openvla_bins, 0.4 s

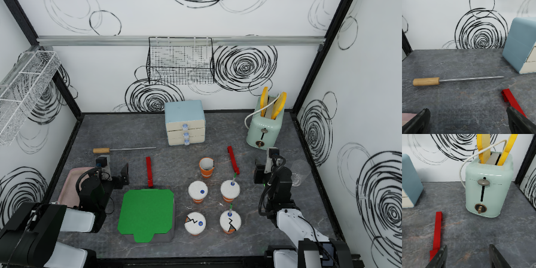R 242 106 893, -2 -54 84, 100 0 3, 46. L -343 127 910, 3 -62 78, 100 2 -2, 90. Camera 895, 1 -63 -77

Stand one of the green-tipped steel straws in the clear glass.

115 117 95 102 122 120 128 128 128 128 128 128 128 255
